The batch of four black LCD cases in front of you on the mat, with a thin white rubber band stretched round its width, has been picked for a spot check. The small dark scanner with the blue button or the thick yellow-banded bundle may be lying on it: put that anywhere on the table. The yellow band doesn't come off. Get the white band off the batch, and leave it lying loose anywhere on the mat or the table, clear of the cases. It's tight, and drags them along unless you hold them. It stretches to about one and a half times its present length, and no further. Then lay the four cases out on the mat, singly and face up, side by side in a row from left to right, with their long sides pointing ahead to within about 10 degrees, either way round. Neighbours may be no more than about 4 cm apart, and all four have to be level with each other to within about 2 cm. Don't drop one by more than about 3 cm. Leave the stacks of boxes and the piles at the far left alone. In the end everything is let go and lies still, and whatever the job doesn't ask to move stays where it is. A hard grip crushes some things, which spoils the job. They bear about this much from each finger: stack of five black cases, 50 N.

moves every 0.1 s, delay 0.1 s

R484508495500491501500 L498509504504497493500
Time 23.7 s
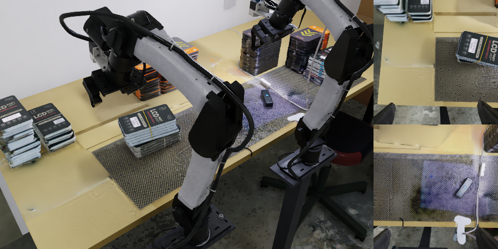C537 R560628525470588537578500562092 L452625439466586538577503563092

R467516490501482503500 L497518507508495486500
R450523483501473505491 L496525513513493479500
R442524478501467506491 L497527516516492476500
R439524474501465507491 L498527519519491474500
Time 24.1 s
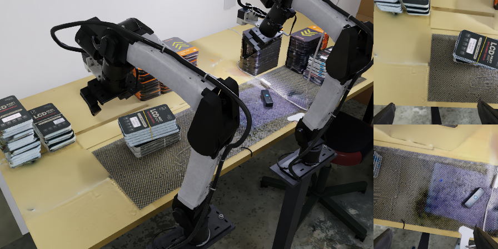C537 R549635523463588530565501576085 L450632440475588541573489568092

R438525474501463507495 L500527520520490472500
R437528474500463506492 L500527521521490471500
R437530474500462506494 L500526521522490470500
R437530473500462506492 L500525521522490470500
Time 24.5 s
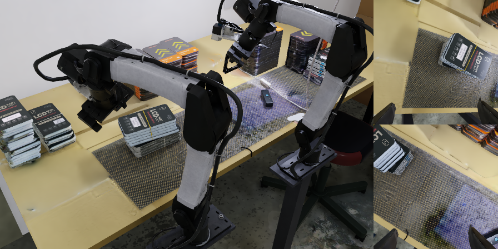C537 R529644515449584515532502595075 L448643444492584553557460572092

R438529473500462506495 L500524521522490470500
R438529473499461507493 L501521520522490470500
R438528473500461507495 L501520518521490471500
R442521476500464508493 L500516517520491473500
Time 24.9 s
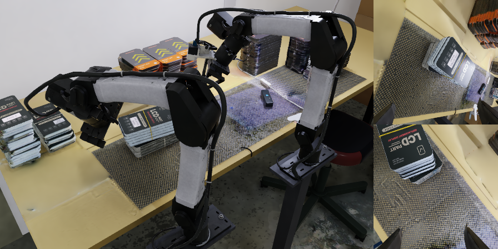C537 R510657507445583493494505600065 L447654449507573568533434568092

R444510479502467510500 L500514516518492475500
R461497487502478510500 L501505511514494482500
R476490493502487509500 L503498507509497488500
R486485497502493508500 L502492504507498494500
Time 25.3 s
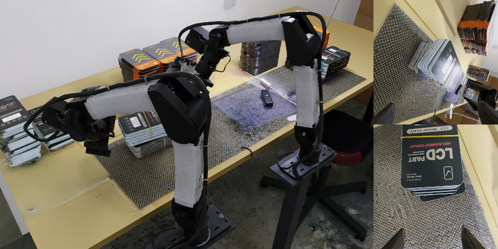C537 R497666501447581476466505594060 L446661453515562577512421560092

R488485499501496507500 L500493503505499497500
R489487499501497506500 L499494502505500498500
R489487499501498505500 L499495501504500499500
R492490499500498504500 L499496501503500499500
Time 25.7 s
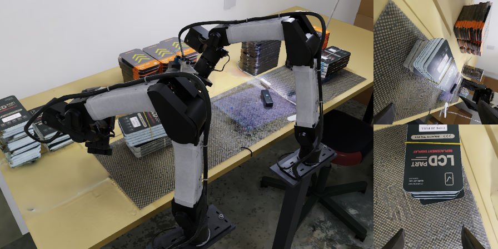C537 R495664501445580475462503592060 L447660453516559579509419558092

R495495499 L499498501
R498499499
hold
hold
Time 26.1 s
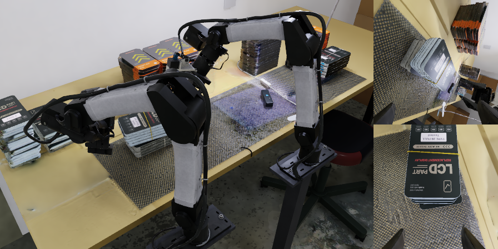C537 R494662500443578474461502592060 L447659454517557581508418556092

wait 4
R499514499503501494500 L499504500502501500500
R498528498505501489500 L498508501504501500500
R497542497507501483500 L499512501505502499500
R498548500509503480500 L503515501506502497500
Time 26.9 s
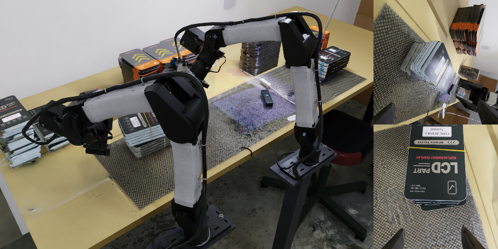C537 R493667498448581474459503591060 L445660454516555582509416554092

R497543502510504481500 L504516501506503497500
R496536503509504483500 L504515501507503497500
R493524503507504488500 L504515502507503498500
R490516502506504492500 L504515502507503498500
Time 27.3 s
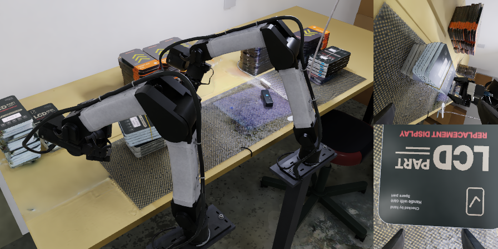C537 R490681496463591480458504591060 L444665454518550585508413549092

R488508499504504495500 L504515501507503497500
R484503494502503497500 L504515501507503497500
R483502492501502498500 L504515502508503497500
R482501491 L505513502508503497500
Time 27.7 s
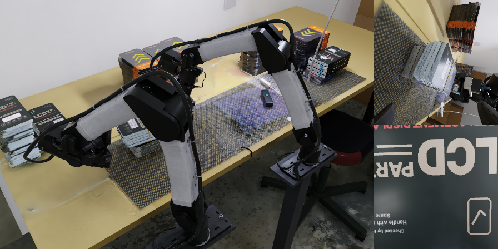C537 R485684496468593484460501592060 L444670455520544588508410543092

R482501491 L505513502508503497500
R482501491 L505513503508503498500
R482501490 L505512503507503498500
R483500491 L506512503507503497500
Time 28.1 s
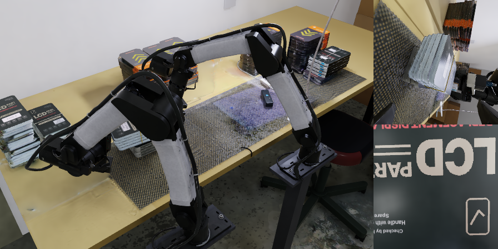C537 R479684494468593485460501591060 L444675456523537590507407536092

R488500493 L506511504507503497500
R495500496 L507511505507503497500
R509494502499502501500 L508510505507503497500
R520489507498502502500 L509509505506504497500
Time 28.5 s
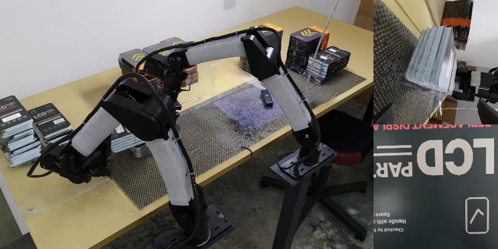C537 R475684492468593485460501592060 L443679457525530592506405530092

R530479515496499506500 L510509506506504496500
R536467523495495511500 L509509507506504497500
R535457531493490517500 L509507507506504498500
R533456529492486520500 L511507508505504497500
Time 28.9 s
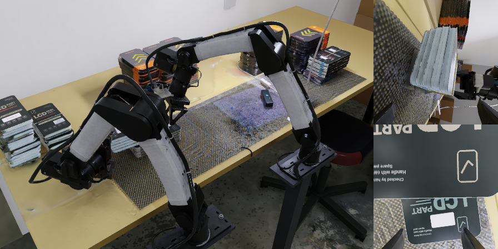C537 R483680497463591480459503591060 L443682458527525593505403525092

R530463521491484518500 L512507508505504497500
R527470513492484516500 L512507508505504497500
R516478503495487512500 L512505506503504496500
R506481499498491510500 L511503504502503495500
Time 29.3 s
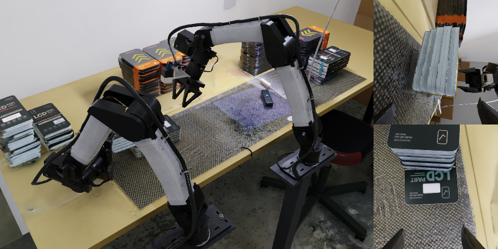C537 R492672507453582467449505586060 L444684459529521594506402520092

R502484497500495507500 L509501504501502497500
R502486498501498505500 L507499504
R503487499501499503500 L509500503501502497500
R503488500 L509500503500502497500
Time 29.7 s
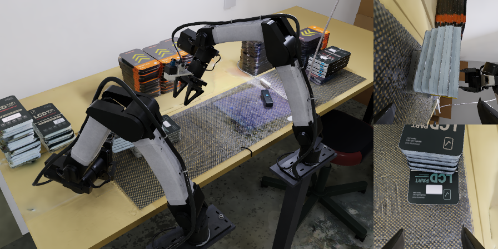C537 R492670507451579463444504583060 L444685460529519594505402518092

R503489499 L508500502500502498500
R502491500 L505500501
R502495500 L502500500
hold
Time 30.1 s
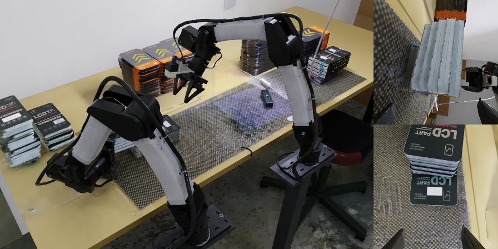C537 R492667506449578463443502582060 L446685461531518593503402518092

R501501501
R501501501
hold
hold
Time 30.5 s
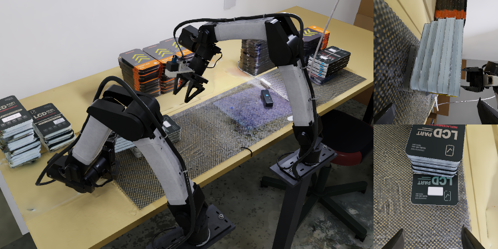C537 R493667506449578463443502582060 L446685460531518593503402518092

hold
hold
hold
L503500508501499499500
L507500515
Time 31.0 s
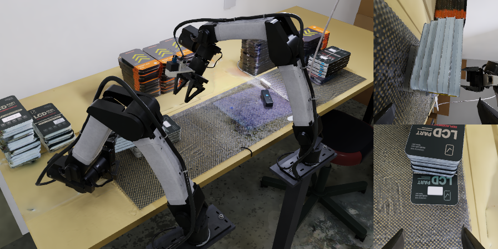C537 R493667506449578463443502582060 L446685461531518593507402517092

L514498518500498491500
L514494519498497487500
L512493517496497484500
L510495516494496483500
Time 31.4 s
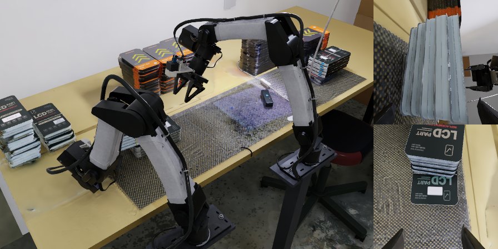C537 R493667506449578463443502582060 L449686468531514594515402509092

L505498515494496487500
L502501514493495489500
L498504509494495492500
L496505504495495494500
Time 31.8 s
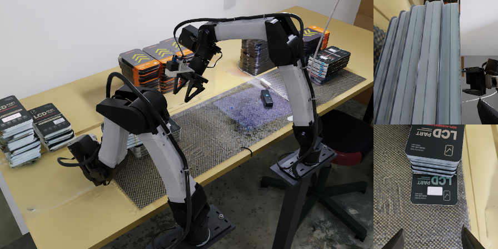C537 R493667506449578463443502582060 L453683473533512593507401511092

L495506501496495496494
L495505501497495497494
L495505501497495498488
L496506501497496498488
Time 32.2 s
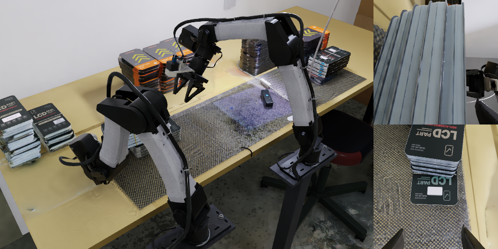C537 R493667506449578463443502582060 L452683473532513594504401512085

L496505501497497499488
L497503500498498500488
L498500500500499501488
L498498500501500502488
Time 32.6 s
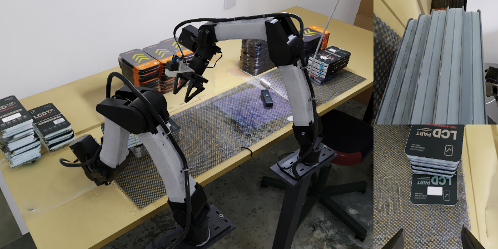C537 R493667506449578463443502582060 L452685473530515594500401516066

L499498500501500502488
L499498500501500502488
L499498500501500502488
L500498500501500502488
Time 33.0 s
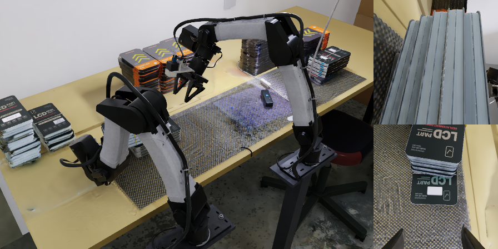C537 R493667506449578463443502582060 L452685473530515594500401516059

L500498500501500502488
L500499500501500502488
L500500500500500501504
hold
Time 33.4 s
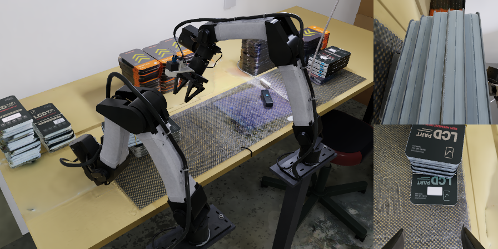C537 R493667506449578463443502582060 L452685473530514594501401515057

hold
hold
L500492500501499501500
L499484500503499500500
L500477500504498499500
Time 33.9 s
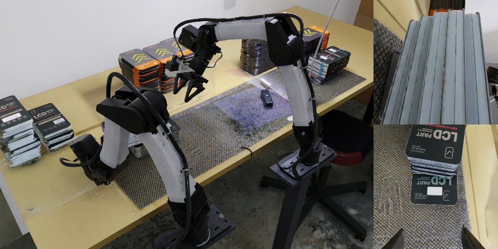C537 R493667506449578463443502582060 L452684473530514594502401514057

L500472500504498497500
L500466500502498495500
L500460500501499495500
L500453501503500498504
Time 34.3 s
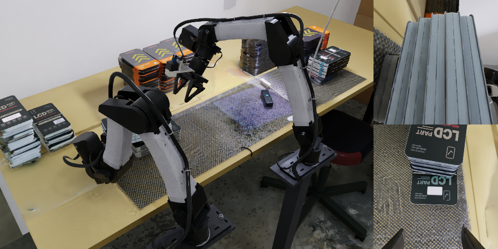C537 R493667506449578463443502582060 L451681473526513596500401513055

L501451501504502500500
L502461501504503499500
L502469501504503500500
L501473502505504501500
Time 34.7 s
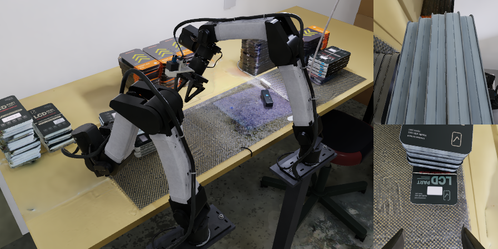C537 R493667506449578463443502582060 L451674473523514596499401514054

L501474502505504501500
L501474502505504500500
L502474502505504500500
L502476502504504500500
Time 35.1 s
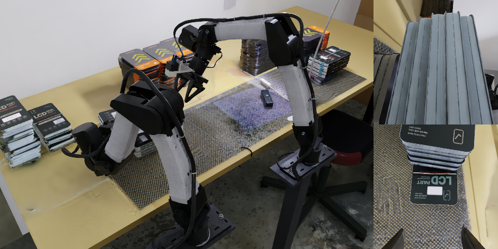C537 R493667506449578463443502582060 L451673473523513596499401514054

L502482501503504500500
L502490501502503500500
L502497500
hold
